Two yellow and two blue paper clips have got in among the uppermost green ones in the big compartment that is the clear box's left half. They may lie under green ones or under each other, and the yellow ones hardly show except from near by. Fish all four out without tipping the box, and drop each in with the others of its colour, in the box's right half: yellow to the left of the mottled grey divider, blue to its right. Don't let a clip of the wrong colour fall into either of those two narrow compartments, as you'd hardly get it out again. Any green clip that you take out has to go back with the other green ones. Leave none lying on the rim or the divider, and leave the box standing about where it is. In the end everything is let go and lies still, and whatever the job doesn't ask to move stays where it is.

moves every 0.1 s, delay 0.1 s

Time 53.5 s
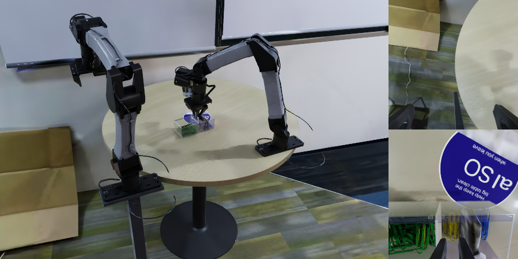C532 R500690575495597524586492551015 L407631535483589543592498540092

R498493503
R500482505501501505500
R503470506503502509500
R497475494498501507500
R491482483492500504500
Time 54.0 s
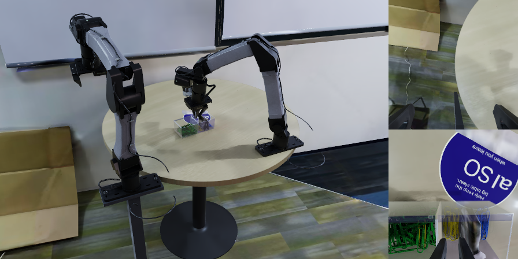C532 R500688575492597525586494551015 L407631535483589543592498540092

R482487474486503502500
R476489469482505501500
R483494473484504500500
R491501476486504498500
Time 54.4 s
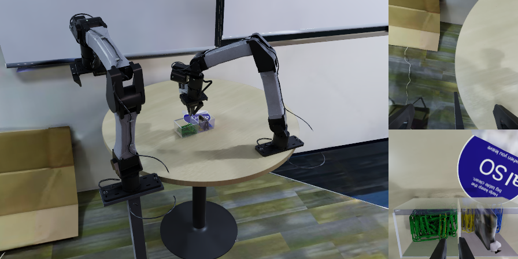C532 R492686570490598516588501548015 L407631535483589543592498540092

R495506479487504496500
R495509486491503497500
R497510491494502497500
R501508495497501498500
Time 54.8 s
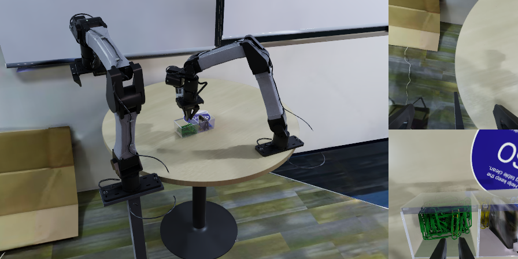C532 R491690567495599510589500545015 L407631535483589543592498540092

R500506496
R500507497499500499500
R500509498
R501509499
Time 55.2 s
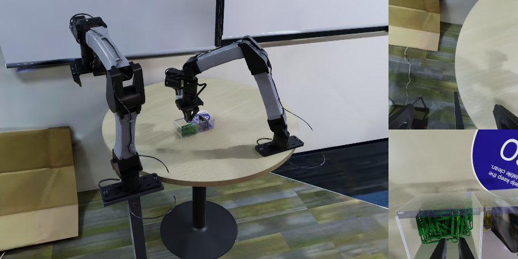C532 R491691567495599510589500545015 L407631535483589543592498540092

R500509499
R499508500
R499506500
R500505500
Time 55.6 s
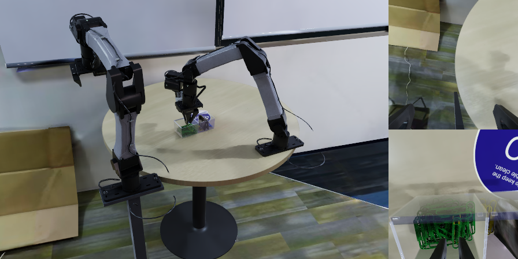C532 R491693567495599510589500545015 L407631535483589543592498540092

R501503500
R501502499
R502502499
R502502499
R502502499
R502502499
R502502499
R502502499
R502502499
hold
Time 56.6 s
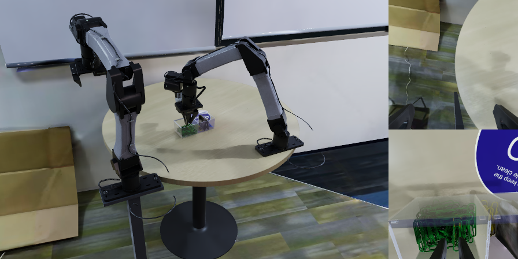C532 R491694567496599510589499545015 L407631535483589543592498540092

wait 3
R500503500500500499500
R501507499500500498500
R502511499499500497500
R502512499499500496500
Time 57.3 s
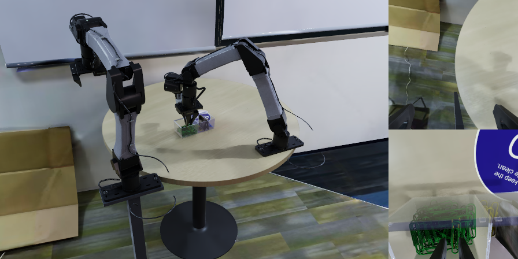C532 R491696567498600509589498545015 L407631535483589543592498540092

R502512499499500496500
R502511499499500497500
R502509499499500497500
R502509499
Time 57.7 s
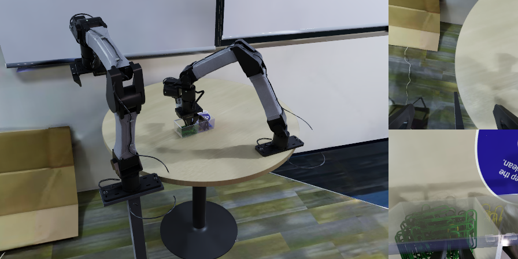C532 R492699567502600508589495545015 L407631535483589543592498540092

R502508499500500498485
R501507499500500498485
R501506498499500498493
R499505498499500499493
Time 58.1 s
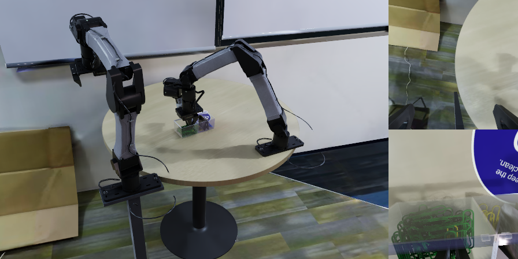C532 R493699567503600509589494545008 L407631535483589543592498540092

R498504498499500500493
R498503499
R497493499500500503492
R495482499501500506492
R495472499501500509492
R495462499502500512492
R495451498503500515492
R495444498504500517493
R493448497506495516493
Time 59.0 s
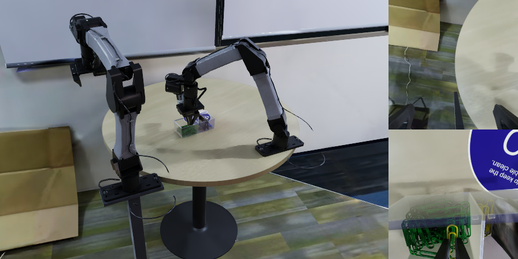C532 R493692567495599511589500545008 L407631535483589543592498540092

R493455496508490514493
R491463494512486511493
R490466495516484510492
R490469498515487509493
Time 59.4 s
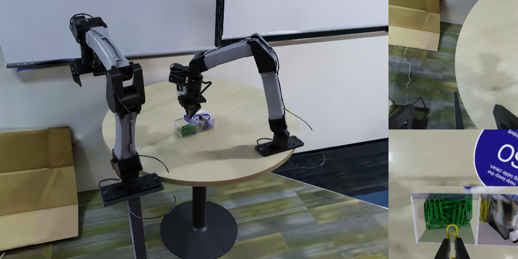C532 R491684564486598516584503554008 L407631535483589543592498540092

R491470502513491509493
R493478506510495507493
R495484506507497505492
R496489504505498504492
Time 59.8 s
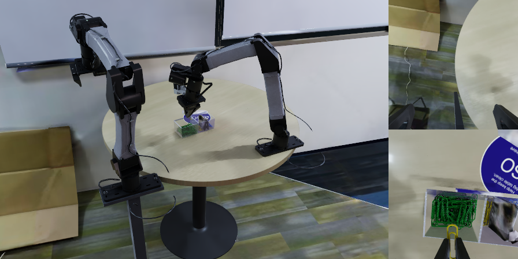C532 R490682564483596523581501559008 L407631535483589543592498540092

R496491503504498503492
R496494502503498502492
R496496502503498501492
R496498502503498501492
R496497502503498501492
R496497501503498501493
R496497501503498501493
R496496501503498501492
R496496502502498501492
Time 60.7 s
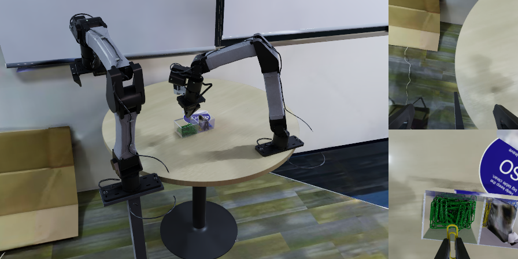C532 R490683564483596523581500559008 L407631535483589543592498540092

R497496502502498501493
R497496502502498501492
R496495502502498502492
R496495502502498502493
R496495502502498502492
R497496502502498501493
R496495502502498502493
R497495502502499502492
R504489507501501503493
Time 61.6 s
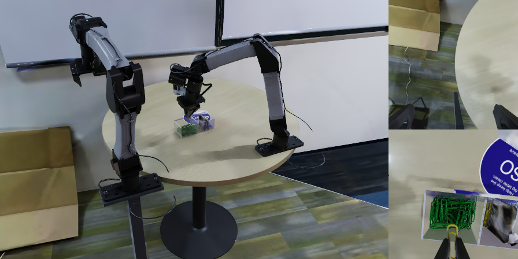C532 R490683564483596524580500560008 L407631535483589543592498540092

R511482513500503504492
R519485519500506503492
R526486524500508502492
R527489524500508501492
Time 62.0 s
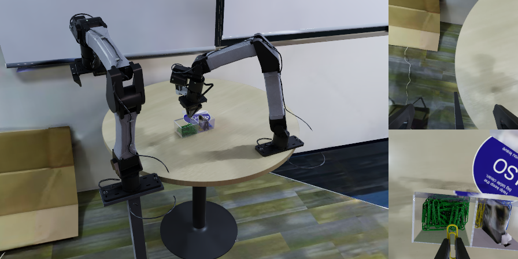C532 R495684568486596524583498556008 L407631535483589543592498540092

R526494521500508500492
R519506515499505496492
R514516510498503493493
R502509507499501497492
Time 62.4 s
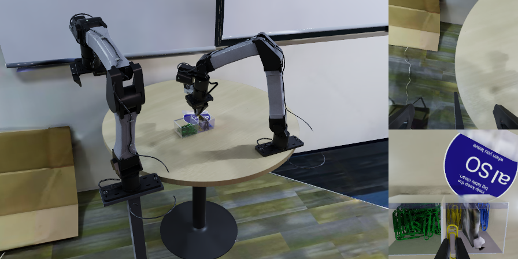C532 R501686573491597524587496550008 L407631535483589543592498540092

R495504506
R494497506500500501514
R494492506500501502506
R494490506501501503500
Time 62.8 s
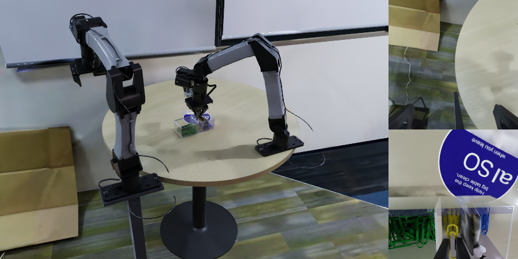C532 R501690573495597523587493550017 L407631535483589543592498540092

R495490506501501503500
R495491505
R495491505
R495491505
R498480507503501507500
R500468508505501510500
R505466500505501509500
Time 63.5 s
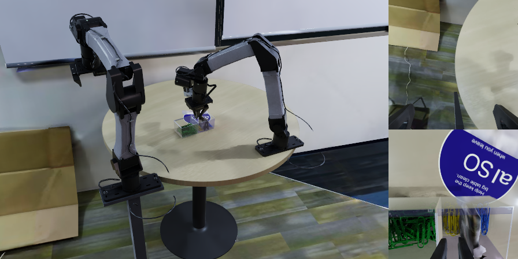C532 R501689574494597523587494549014 L407631535483589543592498540092

R511467491504500506500
R514467485504500504500
R516467482505501504500
R519464479505501504500
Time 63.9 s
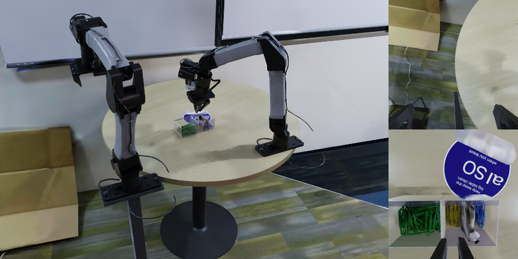C532 R501680571487595526587498550014 L407631535483589543592498540092

R522460480505501506500
R521465485504501504500
R520474489502501502500
R514488495
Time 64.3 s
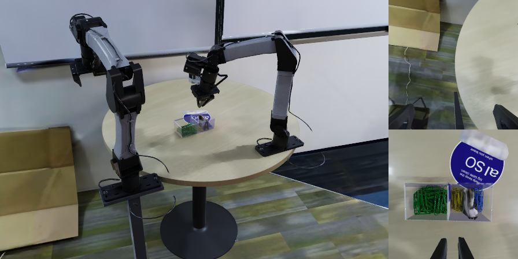C532 R505671566481594529586502551014 L407631535483589543592498540092

R508495498
R503498499
R501500500
R500502500
R499505500501501499500
R498505500
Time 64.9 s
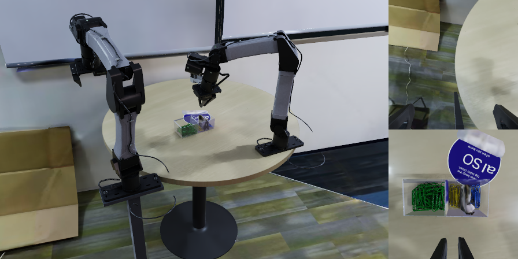C532 R505671565482594529586501551014 L407631535483589543592498540092

R498504500
R498501500
R498499500
hold
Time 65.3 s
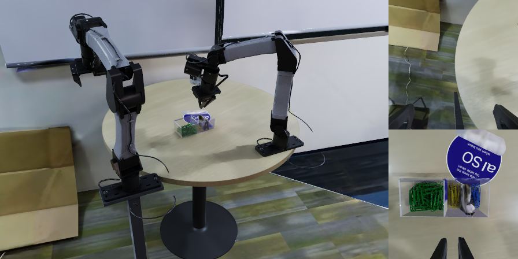C532 R505672565484594529586500551014 L407631535483589543592498540092

hold
hold
hold
hold
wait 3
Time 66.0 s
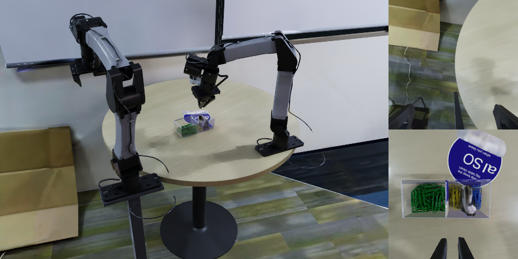C532 R505672566483594530587500550014 L407631535483589543592498540092

hold
hold
hold
hold
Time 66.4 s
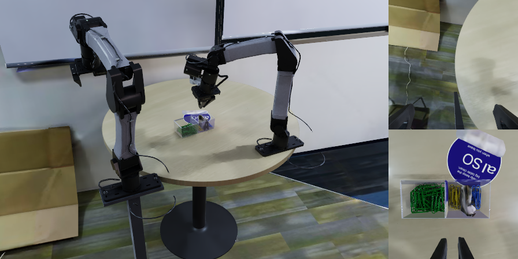C532 R505672566483594530587500550014 L407631535483589543592498540092

hold
hold
hold
hold
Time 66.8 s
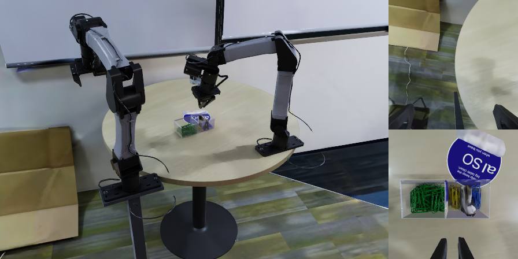C532 R505672566483594530587500550014 L407631535483589543592498540092

hold
hold
hold
hold
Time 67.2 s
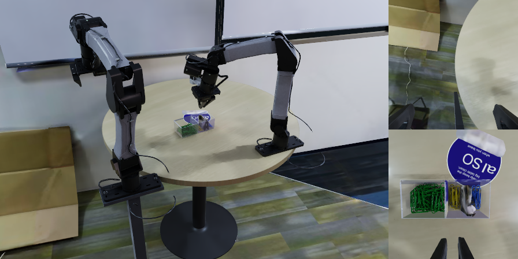C532 R505672566483594530587500550014 L407631535483589543592498540092

done
